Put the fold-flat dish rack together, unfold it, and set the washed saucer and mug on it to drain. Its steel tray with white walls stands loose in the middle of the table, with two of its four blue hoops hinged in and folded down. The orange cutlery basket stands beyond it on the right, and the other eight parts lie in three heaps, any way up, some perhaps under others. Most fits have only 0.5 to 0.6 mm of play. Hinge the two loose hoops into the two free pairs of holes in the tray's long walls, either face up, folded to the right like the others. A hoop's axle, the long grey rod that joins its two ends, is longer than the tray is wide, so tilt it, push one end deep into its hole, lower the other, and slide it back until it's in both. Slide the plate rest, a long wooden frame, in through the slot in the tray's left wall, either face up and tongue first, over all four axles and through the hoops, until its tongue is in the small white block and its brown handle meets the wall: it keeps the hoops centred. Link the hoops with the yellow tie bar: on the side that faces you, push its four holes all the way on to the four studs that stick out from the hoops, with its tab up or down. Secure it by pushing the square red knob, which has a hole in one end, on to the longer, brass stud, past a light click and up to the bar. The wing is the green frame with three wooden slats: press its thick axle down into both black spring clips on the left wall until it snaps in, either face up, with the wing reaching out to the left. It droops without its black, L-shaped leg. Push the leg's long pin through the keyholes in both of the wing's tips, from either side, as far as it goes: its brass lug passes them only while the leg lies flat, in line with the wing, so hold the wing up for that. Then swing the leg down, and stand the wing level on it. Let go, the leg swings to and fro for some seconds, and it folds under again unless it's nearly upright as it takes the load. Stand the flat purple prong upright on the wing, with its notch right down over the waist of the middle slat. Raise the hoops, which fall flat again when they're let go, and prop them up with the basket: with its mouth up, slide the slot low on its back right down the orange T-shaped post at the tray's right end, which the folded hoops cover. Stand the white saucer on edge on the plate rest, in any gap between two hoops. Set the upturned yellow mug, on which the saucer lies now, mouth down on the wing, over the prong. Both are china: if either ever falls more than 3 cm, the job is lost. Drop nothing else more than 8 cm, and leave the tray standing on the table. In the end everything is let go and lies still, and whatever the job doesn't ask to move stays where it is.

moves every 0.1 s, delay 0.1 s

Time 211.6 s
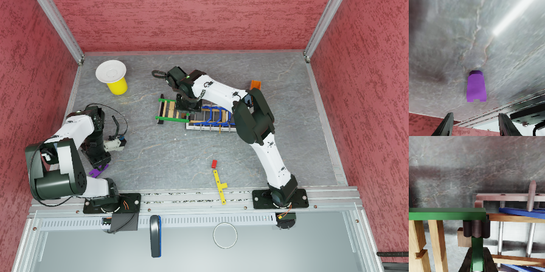C563 R483717390492598517599509495012 L398721332472594479563501422048

hold
hold
hold
hold
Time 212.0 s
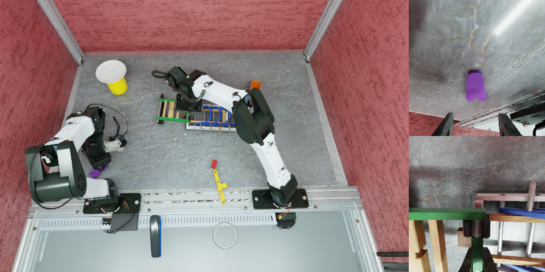C563 R483717390492598517599509495012 L398720331472594479562501422048

hold
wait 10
R500500498499500498490
R501500496499500495490
R501500497499500495490
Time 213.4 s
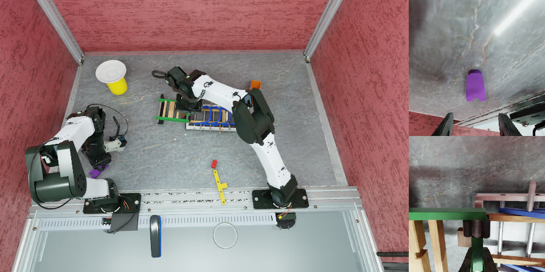C563 R483716390493598517600508495012 L398720331472594479563501422048

R502500497499500495490
R502500498499500495490
R502500497499500494490
R503500497499500494490
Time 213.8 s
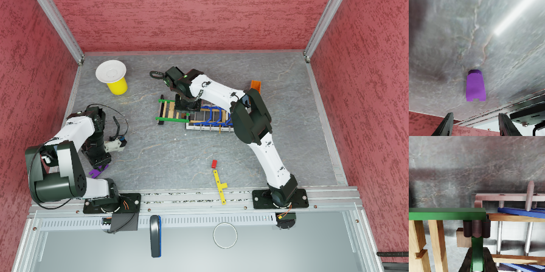C563 R483716390497598517600504495012 L398720331472594479563501422048

R503500497499500494490
R501500498499500496490
R499499499499500496490
hold
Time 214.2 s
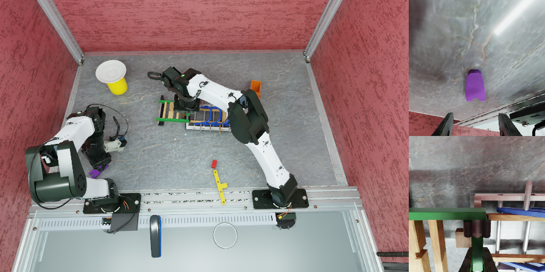C563 R483716390501599517600500495012 L398720331472594479563501422048

hold
hold
hold
hold
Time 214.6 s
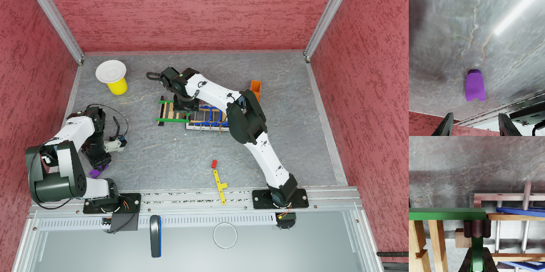C563 R483716390503599517600498495012 L398720331472594479563501422048

R499499500500500500516
R499499499500500501516
R499500499500500501513
R499501498
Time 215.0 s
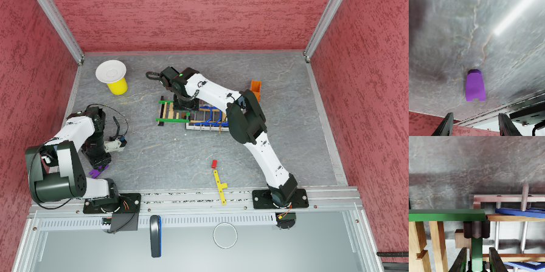C563 R483716391504598518600497495026 L398720331472594479563501422048

R499501498
R499501498
R499501498
R499501498
R499500498
R498498499
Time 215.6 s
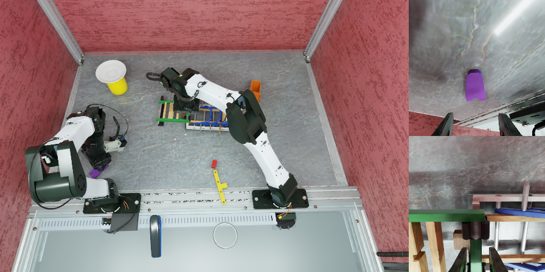C563 R483717391504599517600497495026 L398720331472594479563501422048

R498497499
R498496500
R499496500
R499496501
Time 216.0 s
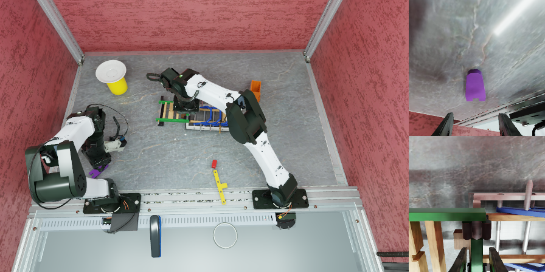C563 R483717390503599516600498495026 L398720331472594479563501422048

R500496501
R500496501
R499496501
R499496500
R499497500
R504488496499500498500 L494507498501499500500
R507482492497500497500 L490513496
R509479489496500496500 L487516497502499501500
R508485490496500496500 L489511503503500501500
